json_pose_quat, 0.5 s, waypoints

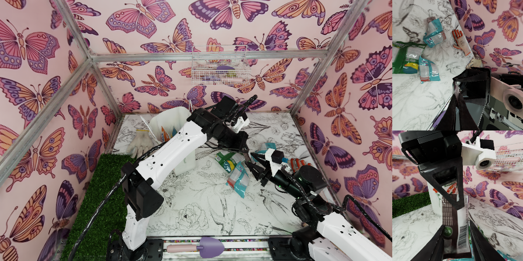R 258 -133 244, 68 73 -5, 73 -68 4, 41. L 278 -109 278, -6 -72 -70, -51 -58 64, 5. Camera -52 69 798, 64 0 -77, -1 -100 -1
{"right": {"position": [0.258, -0.133, 0.244], "rotation": [0.261, -0.660, -0.302, -0.637], "gripper": 0.041}, "left": {"position": [0.278, -0.109, 0.278], "rotation": [0.382, 0.885, -0.255, 0.077], "gripper": 0.005}}

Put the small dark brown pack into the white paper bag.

{"right": {"position": [0.258, -0.132, 0.245], "rotation": [0.265, -0.658, -0.302, -0.637], "gripper": 0.036}, "left": {"position": [0.273, -0.113, 0.272], "rotation": [0.382, 0.881, -0.268, 0.074], "gripper": 0.000}}
